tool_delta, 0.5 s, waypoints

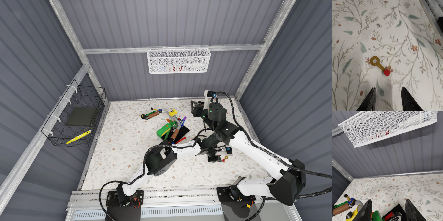R 157 559 515, -32 19 93, 91 34 24, 47. L 324 853 317, 70 71 -10, -15 0 -99, 37. Camera 898, -1 77 64, 100 1 0

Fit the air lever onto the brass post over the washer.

R500500500500500500500 L495495543500498497500
